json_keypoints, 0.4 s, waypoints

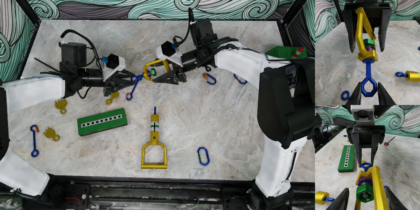R 374 6 146, -15 93 -34, 98 19 7, 54. L 358 88 127, 19 -92 -34, -98 -17 -8, 24. Camera -2 -18 698, 42 3 -91, 2 -100 -2
{"right": {"points": [392.6, -105.2, 187.3, 337.7, -1.0, 143.6, 410.4, 13.0, 148.7]}, "left": {"points": [335.9, 198.5, 167.7, 336.5, 84.0, 125.5, 380.2, 91.5, 129.2]}}

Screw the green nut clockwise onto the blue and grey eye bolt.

{"right": {"points": [388.9, -108.7, 194.8, 335.9, -4.3, 149.2, 408.6, 8.8, 154.9]}, "left": {"points": [336.0, 198.5, 167.8, 348.5, 86.0, 126.5, 368.2, 89.4, 128.1]}}
